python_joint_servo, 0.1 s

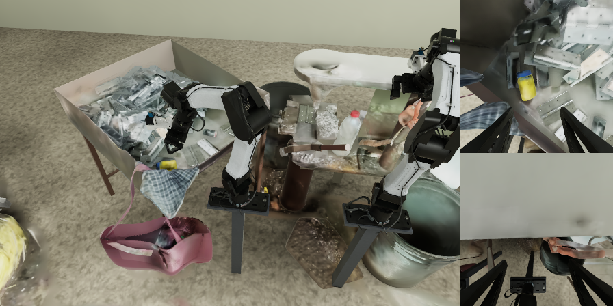R joints -12 77 97 -85 -5 -12, 269 -276 303, 44 -1 -90, 1 -100 1, 95. L joints 54 78 55 -48 -14 -36, 135 490 113, -3 38 -92, 100 4 -1, 73. Camera -635 168 909, 68 10 -72, 15 -99 0
right.servo_j([-0.216, 1.338, 1.687, -1.479, -0.085, -0.212])
right.gripper.move(0.095)
left.servo_j([0.949, 1.366, 0.955, -0.846, -0.241, -0.621])
left.gripper.move(0.073)

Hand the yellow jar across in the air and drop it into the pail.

left.servo_j([0.993, 1.421, 0.928, -0.783, -0.291, -0.697])
left.gripper.move(0.072)
